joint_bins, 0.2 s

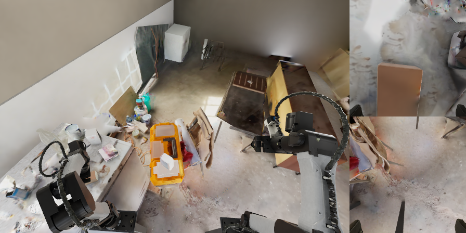R joints -13 77 98 -83 -6 -12, 278 -356 318, 48 -1 -88, 1 -100 1, 93. L joints 37 83 48 -41 -22 -79, 185 529 77, -4 43 -90, 88 44 17, 93. Camera -59 24 865, 66 3 -75, 5 -100 1

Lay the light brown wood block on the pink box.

128 128 128 128 128 128 255 127 140 127 128 128 128 255
